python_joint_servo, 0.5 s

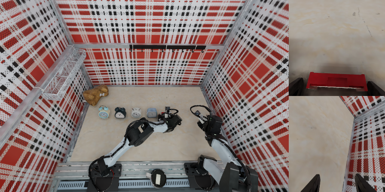R joints -15 57 21 5 0 -54, 306 -386 119, 83 -23 -51, 25 -67 70, 54. L joints -59 142 100 -7 -49 -40, 397 -123 13, 86 1 -51, 0 -100 -2, 91. Camera -123 76 888, 64 -2 -77, -2 -100 2
right.servo_j([-0.267, 0.988, 0.362, 0.089, 0.005, -0.943])
right.gripper.move(0.054)
left.servo_j([-1.036, 2.483, 1.744, -0.130, -0.852, -0.703])
left.gripper.move(0.091)

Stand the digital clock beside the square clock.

left.servo_j([-1.136, 2.302, 1.693, -0.355, -0.909, -0.819])
left.gripper.move(0.092)
